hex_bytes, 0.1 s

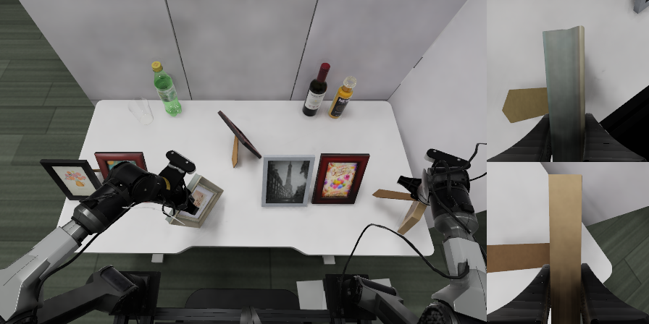R 468 644 218, 44 88 20, 77 -25 -59, 18. L -154 650 215, 22 96 16, 81 -10 -57, 21. Camera 848, -1 90 44, 100 1 0

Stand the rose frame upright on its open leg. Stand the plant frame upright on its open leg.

8097FD7FF8127DF8DBFFF7ED7E07FB8237E18DBFFF
